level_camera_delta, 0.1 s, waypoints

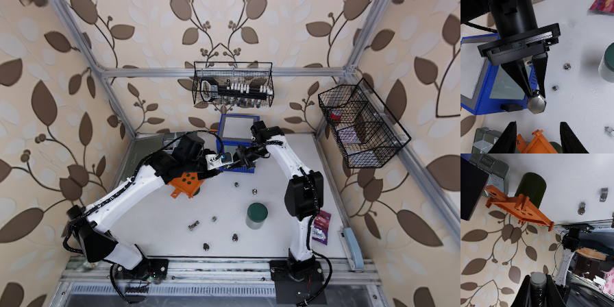R -11 673 474, -83 53 -17, 38 33 -86, 15. L -53 617 437, 59 68 43, 16 43 -89, 44. Camera 895, -1 78 63, 100 2 0

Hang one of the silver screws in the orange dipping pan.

R500500500501499500485 L510511509500499500501
